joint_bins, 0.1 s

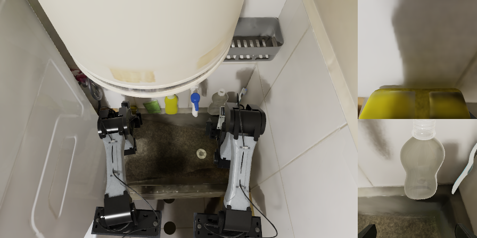R joints -2 151 40 82 -4 -3, 431 -158 139, 87 4 -48, 5 -100 1, 84. L joints 14 184 84 78 8 0, 514 258 19, 93 9 -37, 11 -99 4, 72. Camera -42 4 1097, 44 1 -90, 6 -100 1

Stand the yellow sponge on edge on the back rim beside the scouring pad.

128 128 128 128 128 128 232 128 128 128 128 128 128 189
